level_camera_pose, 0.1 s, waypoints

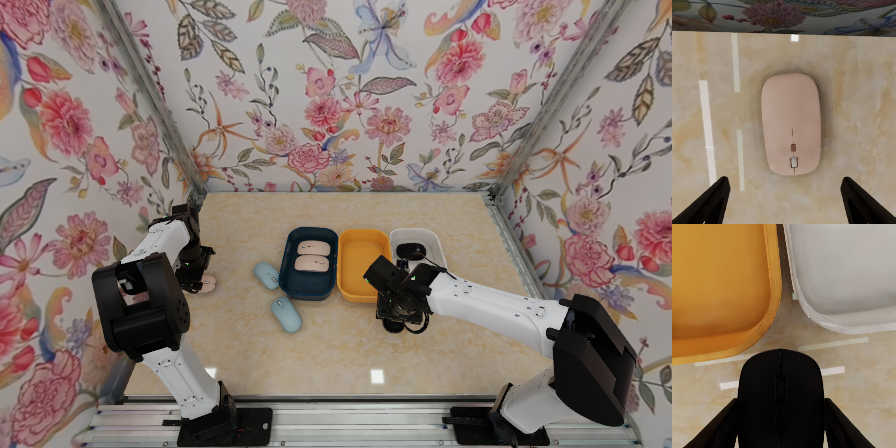R 156 711 295, 4 97 25, 99 0 -15, 58. L -396 721 398, -23 97 2, -2 -2 100, 81. Camera 793, 0 77 64, 100 0 0
R539678324504597525599500485058 L401680350477597502498498600081

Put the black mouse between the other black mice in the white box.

R547663332511597522589500455018 L395680350475597500500500600081
